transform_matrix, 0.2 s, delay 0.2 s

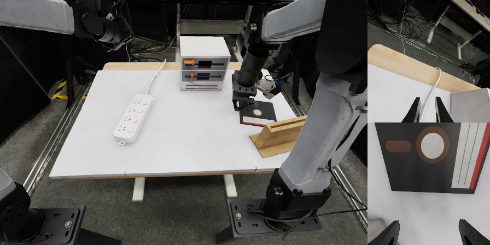R 361 -272 52, 7 1 -100, -98 19 -7, 79. L 533 121 195, 86 -9 -51, 18 -87 46, 21. Camera -70 -50 465, 63 -5 -78, -5 -100 2
right matrix: -0.193 -0.979 0.072 0.361 -0.981 0.194 0.006 -0.272 -0.020 -0.070 -0.997 0.052; gripper: 0.079
left matrix: 0.484 0.181 0.856 0.533 0.487 -0.869 -0.092 0.121 0.727 0.461 -0.508 0.195; gripper: 0.021

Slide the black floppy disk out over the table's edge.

right matrix: -0.212 -0.977 0.003 0.351 -0.977 0.212 -0.004 -0.271 0.003 -0.004 -1.000 0.016; gripper: 0.080
left gripper: 0.022
